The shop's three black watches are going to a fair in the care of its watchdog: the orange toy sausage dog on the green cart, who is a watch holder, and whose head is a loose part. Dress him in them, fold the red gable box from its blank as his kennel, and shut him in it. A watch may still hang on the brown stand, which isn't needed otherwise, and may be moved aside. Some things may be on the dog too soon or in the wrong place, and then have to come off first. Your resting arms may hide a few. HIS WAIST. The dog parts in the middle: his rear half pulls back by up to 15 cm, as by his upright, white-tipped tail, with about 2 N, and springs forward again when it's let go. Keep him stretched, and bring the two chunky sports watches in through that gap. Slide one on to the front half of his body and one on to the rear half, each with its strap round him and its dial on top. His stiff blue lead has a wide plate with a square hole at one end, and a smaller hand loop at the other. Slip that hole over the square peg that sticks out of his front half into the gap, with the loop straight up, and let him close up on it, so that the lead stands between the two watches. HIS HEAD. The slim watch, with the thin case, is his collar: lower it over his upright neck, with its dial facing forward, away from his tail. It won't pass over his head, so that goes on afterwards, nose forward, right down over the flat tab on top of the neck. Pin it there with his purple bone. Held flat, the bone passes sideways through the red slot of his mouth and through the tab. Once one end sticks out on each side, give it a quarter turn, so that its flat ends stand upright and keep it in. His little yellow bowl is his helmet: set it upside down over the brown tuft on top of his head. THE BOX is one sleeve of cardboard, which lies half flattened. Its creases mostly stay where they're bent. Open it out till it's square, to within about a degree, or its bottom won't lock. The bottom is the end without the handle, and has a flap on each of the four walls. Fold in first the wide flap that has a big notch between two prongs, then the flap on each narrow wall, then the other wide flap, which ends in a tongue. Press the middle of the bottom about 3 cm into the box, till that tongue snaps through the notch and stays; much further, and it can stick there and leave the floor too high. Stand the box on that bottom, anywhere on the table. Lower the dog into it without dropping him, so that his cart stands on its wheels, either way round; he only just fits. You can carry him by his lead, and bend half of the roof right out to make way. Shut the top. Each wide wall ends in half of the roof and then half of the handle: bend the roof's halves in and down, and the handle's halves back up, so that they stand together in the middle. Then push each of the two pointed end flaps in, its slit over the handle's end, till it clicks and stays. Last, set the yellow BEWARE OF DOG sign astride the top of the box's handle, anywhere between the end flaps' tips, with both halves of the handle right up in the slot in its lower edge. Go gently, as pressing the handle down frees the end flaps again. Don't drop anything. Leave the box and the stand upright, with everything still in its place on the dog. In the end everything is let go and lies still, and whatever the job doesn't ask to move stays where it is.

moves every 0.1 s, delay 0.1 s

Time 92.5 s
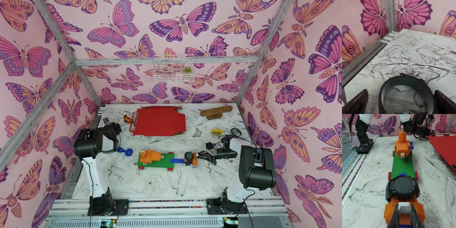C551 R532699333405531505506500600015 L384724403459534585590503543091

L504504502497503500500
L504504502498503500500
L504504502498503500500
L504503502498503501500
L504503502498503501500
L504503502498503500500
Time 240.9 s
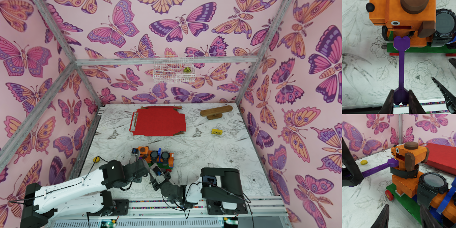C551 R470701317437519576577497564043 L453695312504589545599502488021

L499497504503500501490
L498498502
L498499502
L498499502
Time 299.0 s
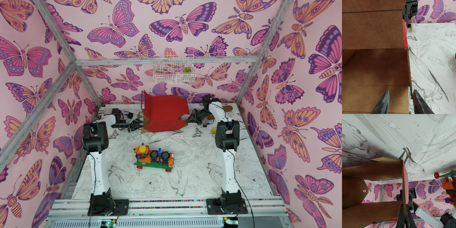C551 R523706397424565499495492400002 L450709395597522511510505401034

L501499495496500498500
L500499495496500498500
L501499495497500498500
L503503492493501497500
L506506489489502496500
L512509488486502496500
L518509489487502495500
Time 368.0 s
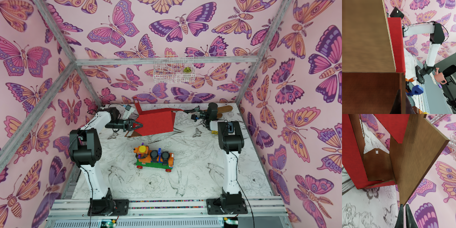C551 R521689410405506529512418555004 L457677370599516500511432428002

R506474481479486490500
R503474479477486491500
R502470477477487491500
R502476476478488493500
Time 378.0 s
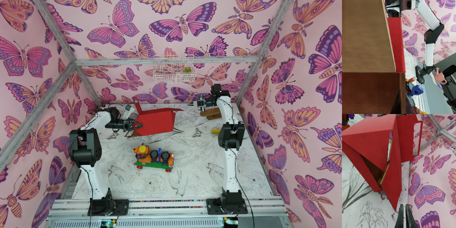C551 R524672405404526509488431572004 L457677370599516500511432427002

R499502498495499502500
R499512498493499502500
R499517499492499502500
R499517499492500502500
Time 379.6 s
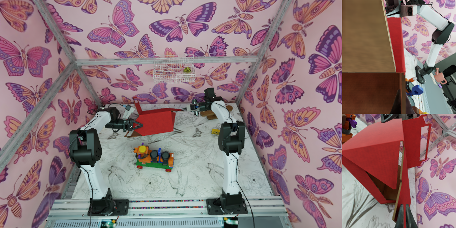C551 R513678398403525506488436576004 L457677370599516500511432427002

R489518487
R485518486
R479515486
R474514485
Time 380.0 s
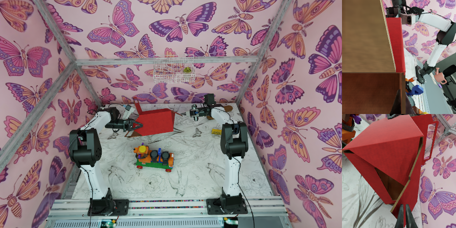C551 R513683393404525509490435575004 L457677369599516500511432428002

R468512485
R464511485498498501500
R465507488498498501500
R468502491
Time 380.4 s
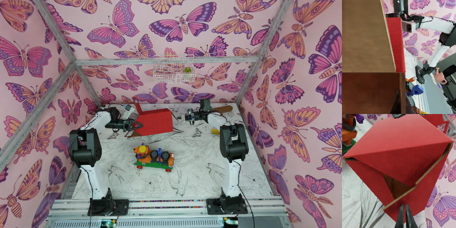C551 R505687389404525508489435575004 L457677369599516500511432428002

R471498492
R473496491
R474495490
R474493489
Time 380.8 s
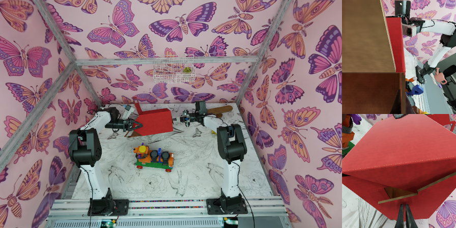C551 R499688388404526509490435575004 L457677370599516501511432427002

R474492488499498502500
R473491487499497502500
R471490485500496502500
R468489483500495503500 L502500499
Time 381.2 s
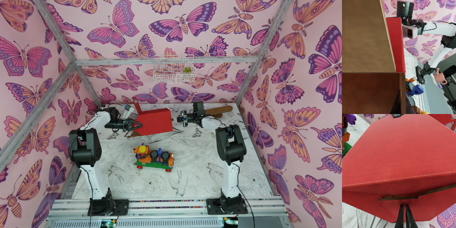C551 R496688388405527513492436576004 L456677370599516502512432428002

R470490481500494503500 L503500498
R468489479500492504500 L504500498
R466488477500491504500 L505500498
R465488476500490504500 L506500497
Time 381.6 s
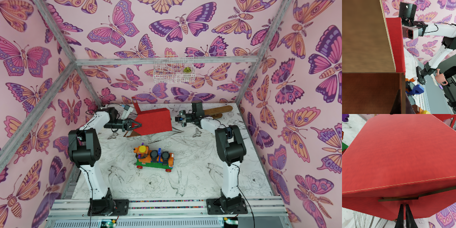C551 R494688389405528516494436577004 L455677370599516502513432428002

R466488475500490504500 L506500497
R466488474500489504500 L507500497
R464487472500489505500 L508500497
R462487471501488505500 L508500496
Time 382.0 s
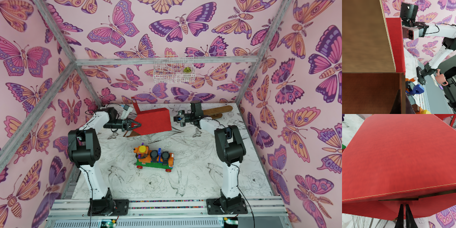C551 R493688389406529518495436577004 L455677371599516503513432428002

R462486470501488505500 L509500496
R463486470501487505500 L509500496
R467487471501487505500 L509500496
R476489477500489505500 L507501497
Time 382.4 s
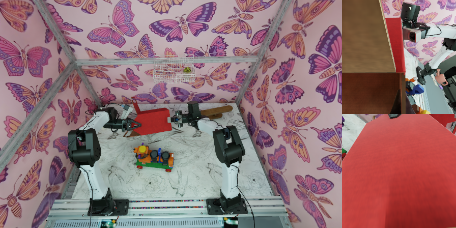C551 R488687386405528515493436576004 L455677370599516502513432428002

R483490482500491504500 L506501497
R485490484500492504500 L506501498
R485490484500492504500 L506501498
R485490484500492504500 L506501498
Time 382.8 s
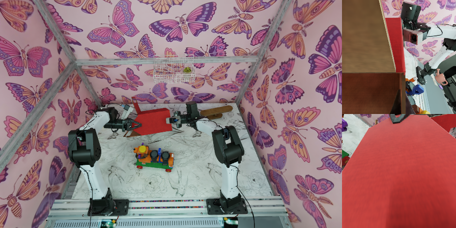C551 R487687386405528514492436576004 L455677370599516502512432428002

R485490484500492504500 L506501498
R485490484500492504500 L506501498
R486490484500492504500 L505501498
R488491486500493504500 L504501498
R491492490501494503500 L503502499
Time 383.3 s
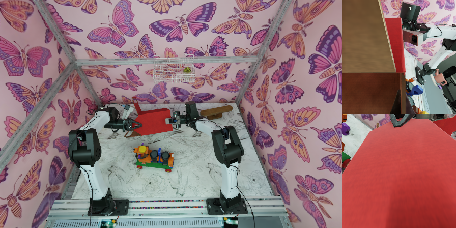C551 R486686385405527512492436576004 L456677370599515502511432428002

R491493490501495503500 L503502499
R492494490501495502500 L503503499
R492494490501495502500 L503503499
R492494490500495502500 L503503500
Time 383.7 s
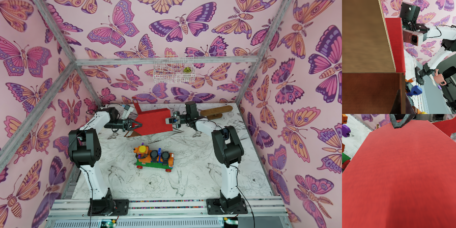C551 R486686384404527512492436576004 L456676370599515502511432428002

R492495490500495502500 L503503500
R498496493500495502500 L503503500
R505497496500495502500 L503503500
R512499499500495502500 L503504500
R520501503500496502500 L502504500
R525503507501497501500 L500504500
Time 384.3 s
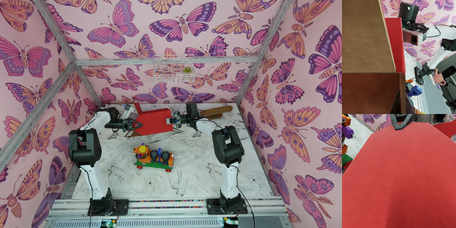C551 R487685383404525508490436576004 L458676369599514500510432428002

R529505512 L498504501
R538509518 L497504502
R545513523 L496504502
R538516521498502498500 L496505502
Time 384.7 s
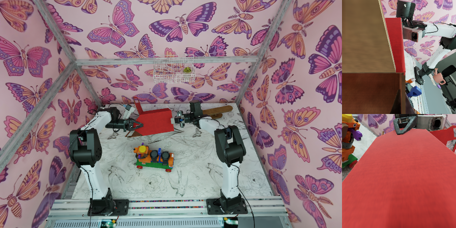C551 R494683385403522505489433573004 L458676369599514500510432427002

R540524522497503498500 L496504501
R539531520495502497500 L496505501
R537534518494503496500 L496504501
R538533519494504496500 L496504501
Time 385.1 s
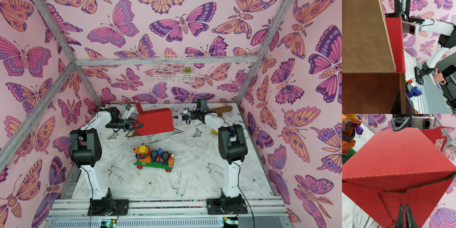C551 R502682389402521505489431571004 L458676369599514500510432427002

R536531516493504496500 L496504501
R532529515494503497500 L496504501
R529530513493503497500 L496505501
R527530511493503497500 L496505501
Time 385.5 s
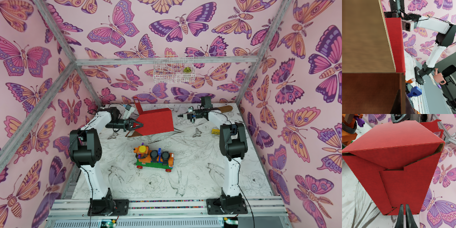C551 R509684392402521505489430571004 L458676369599514500510432427002

R523529509492504496500 L497504501
R521527509493504496500 L496504501
R521527509493504497500 L496505501
R523527511493504497500 L497504501
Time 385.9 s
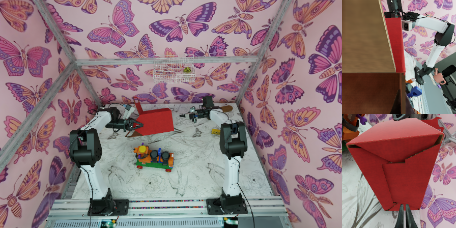C551 R511685393402521505488430571004 L458676369599514500510432427002

R525528511493504497500 L497504501
R524528510492504497500 L496504501
R520527508492504497500 L496504501
R517526506492504497500 L496504501
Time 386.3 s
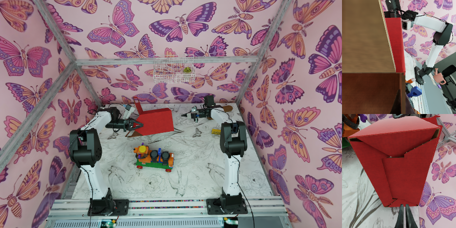C551 R514685394402521505489430571004 L458676369599514500510432427002

R515525506493504497500 L497504501
R515525507493504497500 L497504501
R515525507493504497500 L497504501
R515525507493504497500 L496504501
R515525507492504497500 L496504501
R515525507492504497500 L497504501
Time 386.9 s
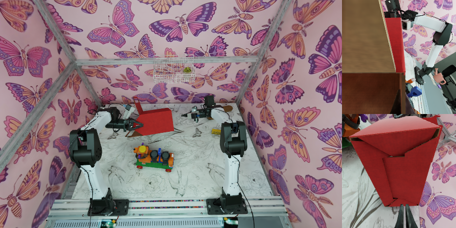C551 R514686394402521505489430571004 L458676369599514500510432427002

R514522506493504497500 L497504501
R511517505495503497500 L497504501
R510515505496503497500 L497504501
R510515505496503497500 L498504501
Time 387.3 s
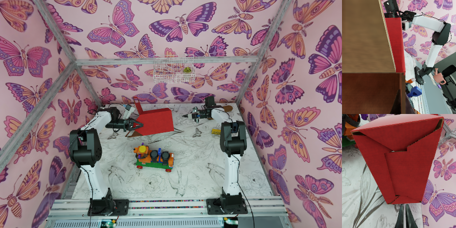C551 R515688394403522505489432572004 L458676369599514500510432427002

R510516505496503497500 L498504501
R510516505496503497500 L497504501
R510516505496503497500 L497504501
R510516505496503497500 L497504501
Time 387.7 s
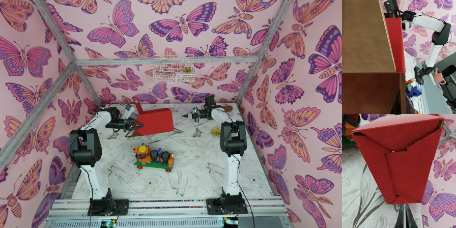C551 R515688394403522505489432572004 L458676369599514500510432427002

R510516505496503498500 L497504501
R509515505496503498500 L497504501
R507513504496502498500 L497504501
R507513503496502498500 L497504501
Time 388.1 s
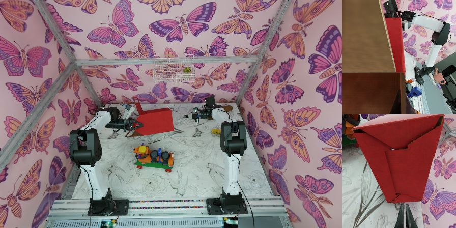C551 R516688395403522506489432573004 L458676369599514500510432427002

R507512503496502498500 L497504501
R507511503497502498500 L497504501
R507511504497502498500 L497504501
R507511504497502498500 L497504501
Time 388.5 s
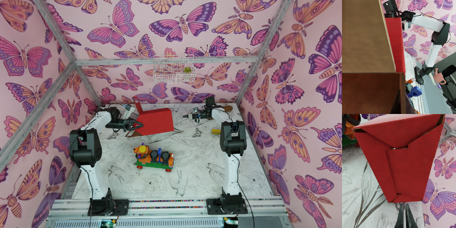C551 R516689395403522505489433573004 L458676369599514500510432427002

R507511504497502498500 L498504500
R507512503497503498500 L498504500
R507512504497503498500 L498504500
R504508499492504495535 L498504500
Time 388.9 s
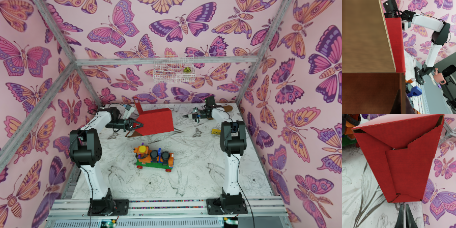C551 R516689395403522505489432573004 L458676369599514500510432427002

R501505494487505493535 L499504500
R495496484477508487519 L499504500
R490486475469511483500 L499503500
R484476463463514479500 L499503500
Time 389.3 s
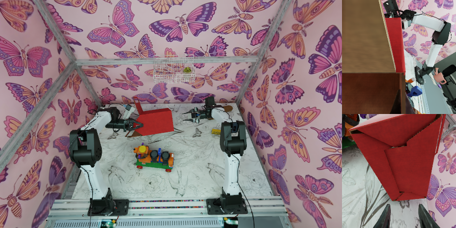C551 R515689393405529506488445583039 L458676369599515500510432427002

R484474457460516476500 L499503500
R489483453458520473500 L499503500
R494493453456523471500 L498503500
R499499453458527469500 L498503500
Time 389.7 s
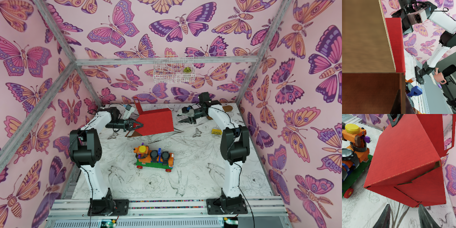C551 R506678379413549502490479597039 L458676369599515500510432427002

R502500452460529468500 L499503500
R506499452464532467500 L499503500
R509500453467533466500 L499503500
R511502456472536466500 L499503500
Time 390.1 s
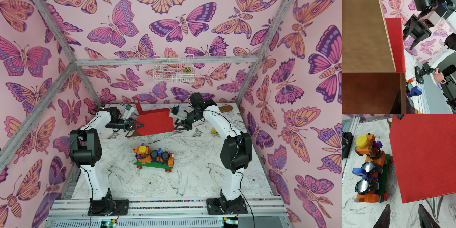C551 R502677363430572497511515598039 L458676369599515500510432427002

R513504459476538465500 L499503500
R515505462481541465500 L499503500
R517505465486544465500 L499503500
R516504472493546466500 L499503500
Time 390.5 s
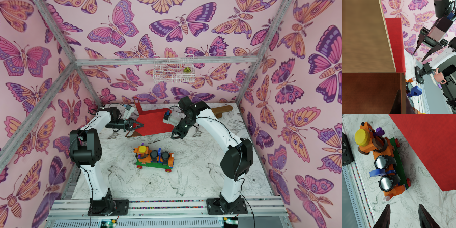C551 R499678348455589496546527585039 L458676369599515500510432427002

R515502477499548467500 L499503500
R511501484506550471500 L499503500
R508501488513551474500 L499503500
R501501493520552480500 L499503500
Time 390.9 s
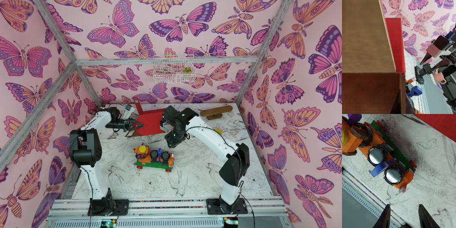C551 R497680337483598505580510560039 L458676369599515500510432427002

R494501496525552484500 L499503500
R485502499530550492500 L499503500
R479504501533548497500 L499503500
R477505504533542502500 L499503500
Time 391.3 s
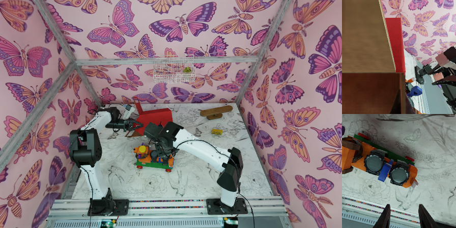C551 R489681329500596528597493525039 L458676369599515500510432427002

R476503506533537505500 L499503501
R482499511529530507500 L499503501
R487495514525524506500 L499503500
R495493517519517504500 L499502500
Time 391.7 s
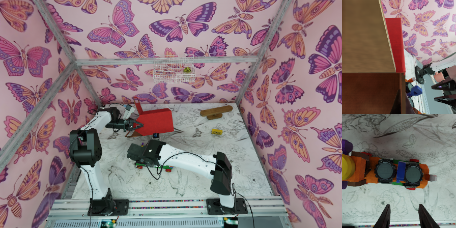C551 R480685325506588546600495498039 L458676369599515500510432427002

R500492518515512502500 L499502500
R504493517512508500500 L499502500
R504494515510505499500 L499502500
R504495514509503498500 L499502500
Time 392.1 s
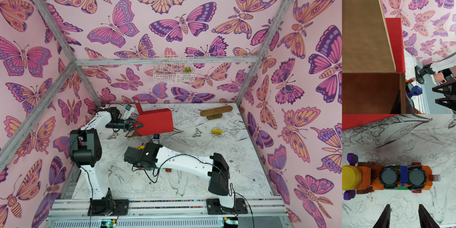C551 R479684326507586551599499489039 L458677369599515500510432427002

R504495513509503497500 L499502500
R505495513509503497500 L499502500
R505495513509503497500 L499502500
R505496513508502497500 L499502500
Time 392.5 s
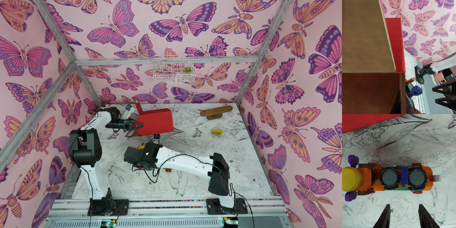C551 R479684327507586551599499488039 L458677369599515500510432427002

R505496512508502497500 L499502500
R505496512508502497500
R505496512508502497500
R505496512508502496500
R505496512508502496500
R505496512508502496500
R505496512508502496500
R505496512508502496500
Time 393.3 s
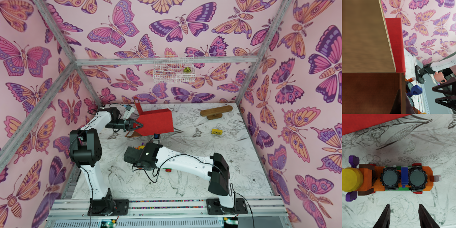C551 R479683327507585552599499488039 L458677369599516500510432427002

R505496511507502497500
R505497509506501497500
R504497506504501498500
R504498505503501499500
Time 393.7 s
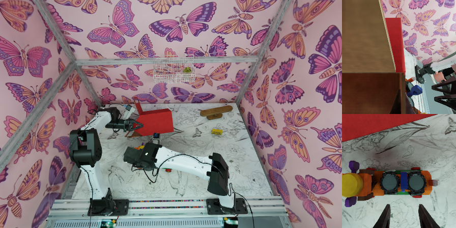C551 R479683329508583555599498487039 L458677369599516500510432427002

R503498504
R503499504
R503499504
R503499504
R503499504
R503504509
R501510513501499499500
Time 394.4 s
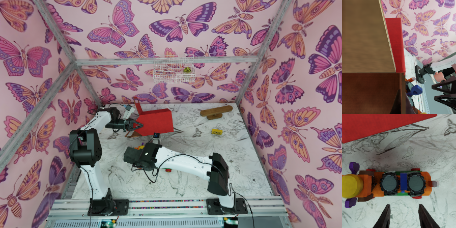C551 R479683329509582556599498487039 L458677369599516500511432427002

R501516515
R501518516
R499513512
R498511509501497500500
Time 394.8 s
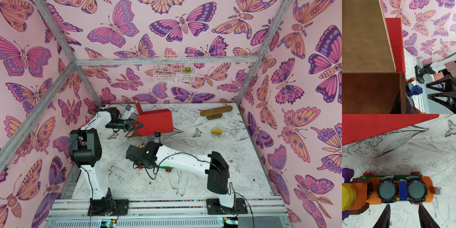C551 R481687333510582556599497486039 L458677369599516500511432427002

R498511507500497500500
R500513507
R500508507
R500508507
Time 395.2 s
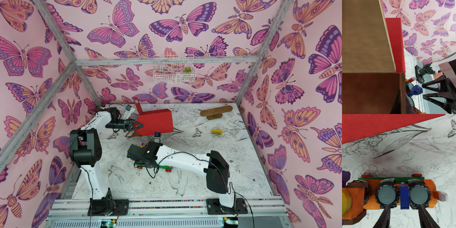C551 R480689335509582557599498487039 L458677369599516500510432427002

R500509506
R501511506
R501509505
R500507504
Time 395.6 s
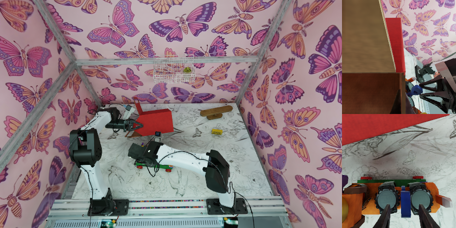C551 R480691337509582557599498488039 L458677369599516500510432427002

R500505502
R500505501
R501505501
R501505500
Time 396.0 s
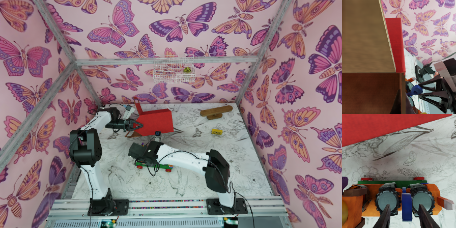C551 R480691337508582557599499488039 L458677369599516500511432427002

R502505500
R502505500
R502505500
R501505500
R501505500
R501503501
R501503500
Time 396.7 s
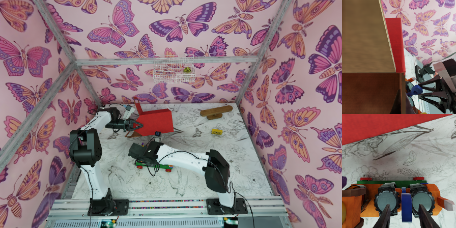C551 R480692337508582557599498488039 L458677369599516500510432427002

R501503500
R501503500
R501503500
R501503500
R501502500
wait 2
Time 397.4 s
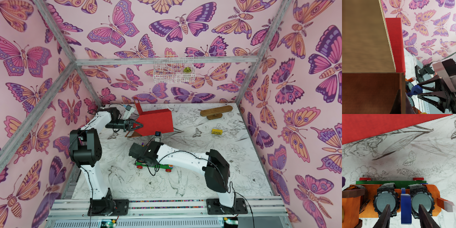C551 R480692337509582557599497489039 L458677369599516500511432427002

hold
hold
hold
hold
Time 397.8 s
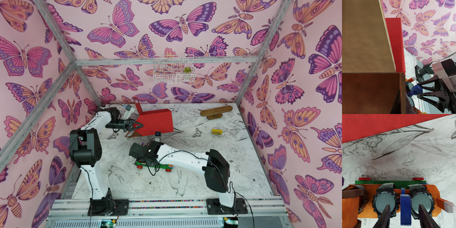C551 R481693337509582557599497489039 L458677369599516500511432427002

hold
R500500502497500501500
R500500504495500501500
R500500506493500501500
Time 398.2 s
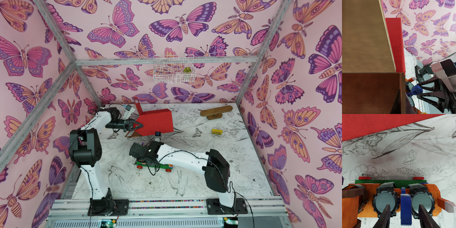C551 R481693338509583555599497489039 L458677369599516500511432427002

R498498506492500502500
R496498503494500501500
R496500499496499500500
R497502497
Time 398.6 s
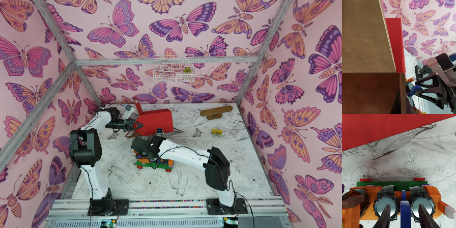C551 R481692340507586550599500488039 L458677369599516500511432427002

R498502498
R498501498
R498501498
R498501499
